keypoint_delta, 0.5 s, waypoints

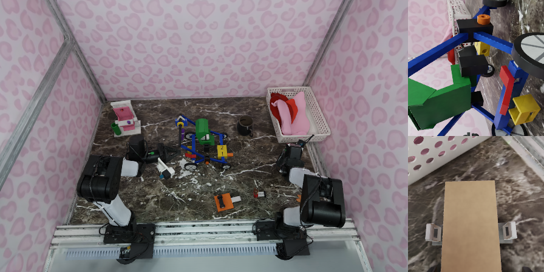R 410 945 489, 39 72 58, 84 -1 -54, 63. L -119 872 493, 93 21 31, -20 98 -7, 0. Camera 986, 0 83 55, 100 0 0

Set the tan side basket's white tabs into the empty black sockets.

R503500508490497507500499507 L500500500500500500500500500
